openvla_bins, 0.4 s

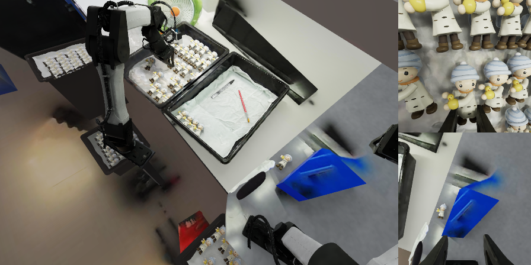R 423 36 429, 23 3 97, 85 49 -22, 43. L -134 -321 882, 33 42 85, 70 50 -52, 23. Camera 715, 0 -43 -90

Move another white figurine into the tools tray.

128 128 128 128 128 128 114 128 130 128 127 129 128 105
